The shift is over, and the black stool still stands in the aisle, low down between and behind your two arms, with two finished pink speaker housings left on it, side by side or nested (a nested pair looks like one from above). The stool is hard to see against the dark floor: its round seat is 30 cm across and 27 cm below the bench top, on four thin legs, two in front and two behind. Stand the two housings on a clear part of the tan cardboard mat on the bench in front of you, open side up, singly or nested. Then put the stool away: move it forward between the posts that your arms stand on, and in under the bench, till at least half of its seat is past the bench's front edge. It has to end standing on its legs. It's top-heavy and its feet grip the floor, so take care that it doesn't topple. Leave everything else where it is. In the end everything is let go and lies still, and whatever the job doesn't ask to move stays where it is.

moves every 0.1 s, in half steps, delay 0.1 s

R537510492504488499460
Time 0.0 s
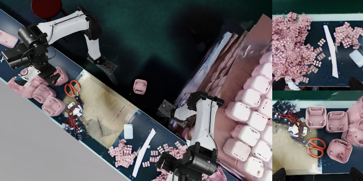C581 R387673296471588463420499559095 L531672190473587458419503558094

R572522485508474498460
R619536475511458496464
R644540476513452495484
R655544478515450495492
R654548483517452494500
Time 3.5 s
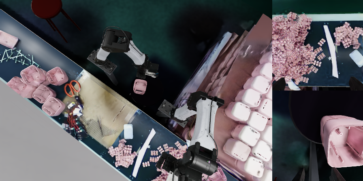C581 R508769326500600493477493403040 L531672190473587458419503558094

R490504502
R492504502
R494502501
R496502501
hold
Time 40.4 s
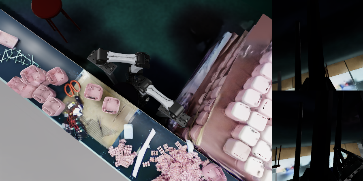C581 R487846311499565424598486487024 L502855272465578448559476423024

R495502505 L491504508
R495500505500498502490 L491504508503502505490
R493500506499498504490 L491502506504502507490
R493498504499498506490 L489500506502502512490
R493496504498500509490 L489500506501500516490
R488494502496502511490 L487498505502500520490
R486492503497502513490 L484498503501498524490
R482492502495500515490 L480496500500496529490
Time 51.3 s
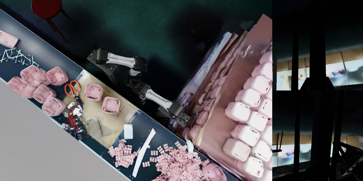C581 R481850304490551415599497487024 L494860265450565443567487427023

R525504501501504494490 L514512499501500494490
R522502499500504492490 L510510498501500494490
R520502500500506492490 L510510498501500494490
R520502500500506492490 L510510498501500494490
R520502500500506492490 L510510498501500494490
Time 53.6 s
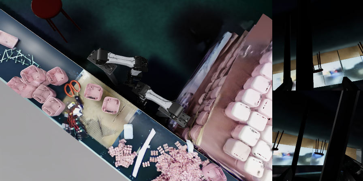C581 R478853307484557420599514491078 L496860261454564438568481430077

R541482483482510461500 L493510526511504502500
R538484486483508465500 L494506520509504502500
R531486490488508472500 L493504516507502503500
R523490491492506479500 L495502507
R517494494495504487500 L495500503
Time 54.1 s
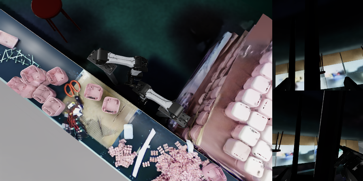C581 R482852305489553416599502488080 L496861264453567442567484427079

R514504528514502491500 L520504527513500491500
R510514559533502493500 L545508552524500479500
R506526591552500495500 L569508576536498468500
R505538611565500497500 L579508594543498462500
R496544619571502498500 L582510600547494460500
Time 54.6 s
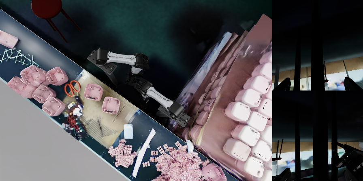C581 R486851312494562422599494487080 L503862272458577452563487424079

R489548625573502499500 L590514598548492455500
R490548629575502499500 L597516576540492455500
R494548632577502498500 L598516561534494456500
R499542625573502497500 L574510534522494467500
R501536616567500496500 L546504515512494477500
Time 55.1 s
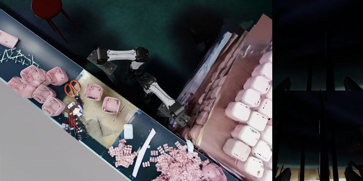C581 R485857331496587451599496485080 L515864289476594477562497422079

R502524587551500498500 L526500505503496487500
R500516559535498501500 L516496501500498492500
R498510539523498503500 L512496500498498492500
R498506529517498503500 L511496496496498493500
R497506525513498503500 L511496494497498495500
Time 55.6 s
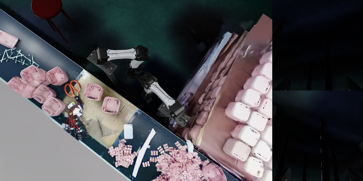C581 R486861341498595469599497484080 L518865292481597482563497423079

R499504523513498503500 L512498489495500495500
R498504519511498502500 L510498490495500497500
R499502515507498503500 L508500490
R498502509 L505500493
R499500504
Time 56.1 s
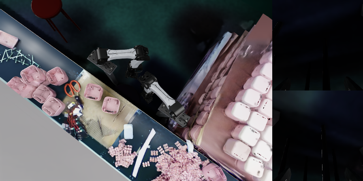C581 R486861343498597474599498484080 L519865291484597480564495423079

hold
hold
hold
hold
hold
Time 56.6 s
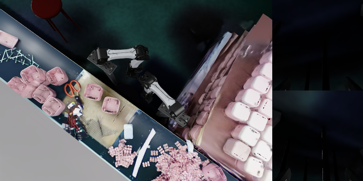C581 R486861344497597475599499484080 L520865291484597480564495423079

hold
hold
hold
hold
hold
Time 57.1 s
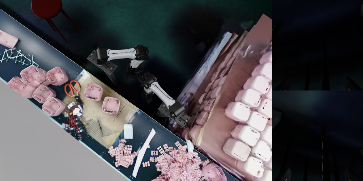C581 R486861344497597474599499484080 L520865291484597480564495423079

hold
hold
hold
hold
hold
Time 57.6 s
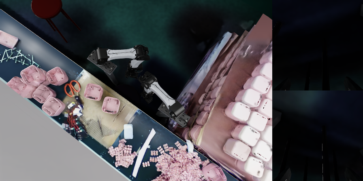C581 R486861344497597474599499484080 L520865291484597480564495423079

done
